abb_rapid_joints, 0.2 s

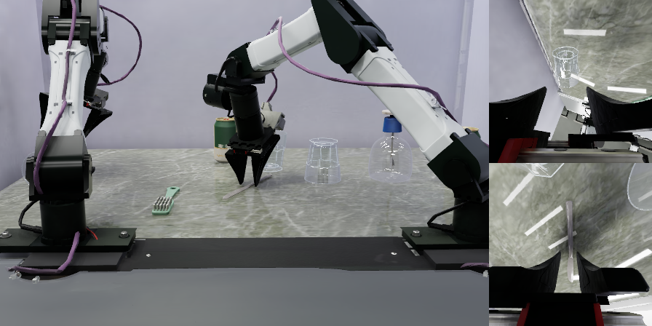R joints 45 138 115 -61 20 76, 354 23 17, 31 -17 -94, -51 -86 -2, 34. L joints 9 134 127 -85 -20 12, 397 436 117, -8 34 -94, -7 -94 -33, 86. Camera -705 46 303, 97 -1 -23, -1 -100 0
T_ROB_R: MoveAbsJ [45.1,137.9,115.5,-61.5,19.9,76.0], vmax, fine, tool0;
T_ROB_R: g_MoveTo 34.3;
T_ROB_L: MoveAbsJ [8.5,133.9,127.0,-84.7,-19.7,12.2], vmax, fine, tool0;
T_ROB_L: g_MoveTo 86.0;

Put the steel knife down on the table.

T_ROB_R: MoveAbsJ [44.3,138.8,116.1,-61.8,19.0,74.4], vmax, fine, tool0;
T_ROB_R: g_MoveTo 33.8;
T_ROB_L: g_MoveTo 86.4;
